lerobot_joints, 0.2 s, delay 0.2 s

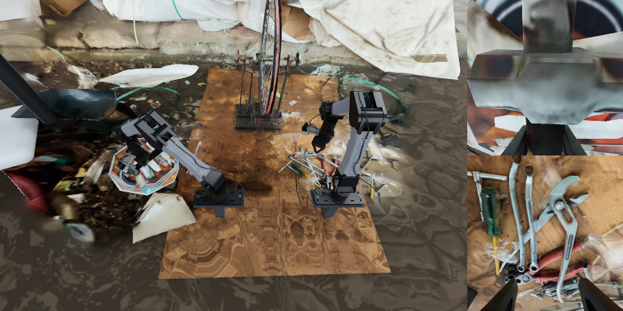R joints -1 106 58 -42 1 -51, 299 -247 130, -1 0 -100, 77 -64 0, 63. L joints 57 152 118 -55 1 -84, 261 666 51, 0 0 -100, 62 79 0, 34. Camera -496 191 1057, 62 0 -78, 0 -100 0
{"right_j1.pos": -0.5, "right_j2.pos": 105.8, "right_j3.pos": 57.9, "right_j4.pos": -41.8, "right_j5.pos": 0.8, "right_j6.pos": -50.6, "right_grip.pos": 69, "left_j1.pos": 57.5, "left_j2.pos": 151.9, "left_j3.pos": 117.8, "left_j4.pos": -55.2, "left_j5.pos": 0.6, "left_j6.pos": -84.5, "left_grip.pos": 37}

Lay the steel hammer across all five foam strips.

{"right_j1.pos": -0.5, "right_j2.pos": 105.8, "right_j3.pos": 57.9, "right_j4.pos": -41.8, "right_j5.pos": 0.8, "right_j6.pos": -50.6, "right_grip.pos": 68, "left_j1.pos": 57.4, "left_j2.pos": 153.3, "left_j3.pos": 117.6, "left_j4.pos": -53.6, "left_j5.pos": 0.7, "left_j6.pos": -84.4, "left_grip.pos": 0}
